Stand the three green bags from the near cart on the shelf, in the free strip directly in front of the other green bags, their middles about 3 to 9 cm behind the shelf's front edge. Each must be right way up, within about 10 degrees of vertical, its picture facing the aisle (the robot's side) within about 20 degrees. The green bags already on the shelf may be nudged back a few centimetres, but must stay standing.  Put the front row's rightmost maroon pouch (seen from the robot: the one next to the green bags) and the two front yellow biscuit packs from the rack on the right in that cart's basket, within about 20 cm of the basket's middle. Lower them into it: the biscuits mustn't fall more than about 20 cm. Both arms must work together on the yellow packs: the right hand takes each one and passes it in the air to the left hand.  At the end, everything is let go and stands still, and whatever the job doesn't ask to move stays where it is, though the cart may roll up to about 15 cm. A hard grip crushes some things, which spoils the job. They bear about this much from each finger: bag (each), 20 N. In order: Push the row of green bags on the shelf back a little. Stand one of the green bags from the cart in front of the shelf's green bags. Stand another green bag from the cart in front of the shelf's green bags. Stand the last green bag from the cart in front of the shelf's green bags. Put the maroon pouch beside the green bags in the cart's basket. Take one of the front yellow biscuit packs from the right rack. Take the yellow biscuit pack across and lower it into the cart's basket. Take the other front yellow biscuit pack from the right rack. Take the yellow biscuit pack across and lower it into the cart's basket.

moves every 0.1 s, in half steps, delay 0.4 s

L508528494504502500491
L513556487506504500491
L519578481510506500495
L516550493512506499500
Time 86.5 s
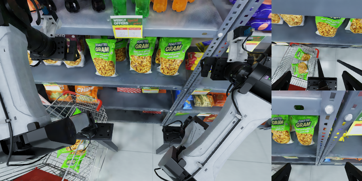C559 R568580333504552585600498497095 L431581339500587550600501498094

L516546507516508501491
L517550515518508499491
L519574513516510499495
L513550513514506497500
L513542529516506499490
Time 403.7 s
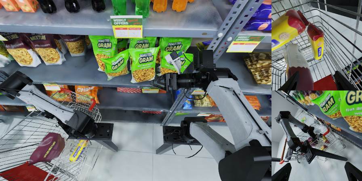C559 R515606328411539522544571555094 L391712299512592464576468443067

L507378516493496484500
L499376518493496484500
L497376518493498484500
L510414508493498484500
L524452497491498484500
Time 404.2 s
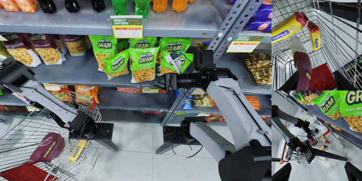C559 R515606328411539522544571555094 L389689305512593464576468443067

L532482491491498484500
L526492493493498486500
L518496497496500490500
L514498499498500492500
L508498502
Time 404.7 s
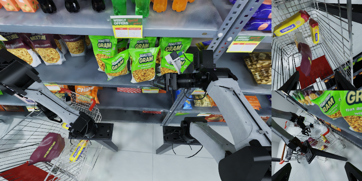C559 R515606328411539522544571555094 L385672308514592464576467444067

L504500502
hold
hold
hold
hold
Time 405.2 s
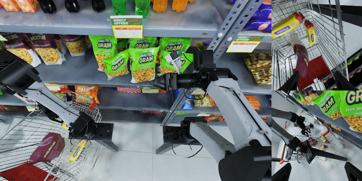C559 R515606328411539522544571555094 L388671308517591462575463445067

hold
hold
hold
hold
hold
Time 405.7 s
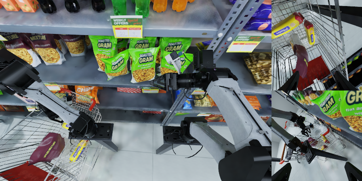C559 R515606328411539522544571555094 L388671308518591462574462445067

hold
hold
hold
hold
hold
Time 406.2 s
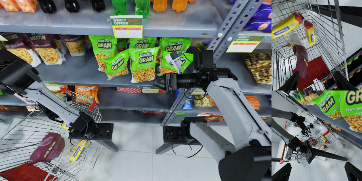C559 R515606328411539522544571555094 L388671308518591462574462445067

hold
hold
hold
hold
hold
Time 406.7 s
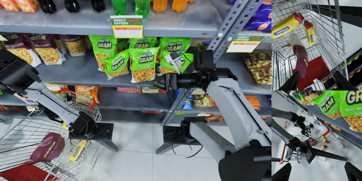C559 R515606328411539522544571555094 L388671308518591462574462445067

done
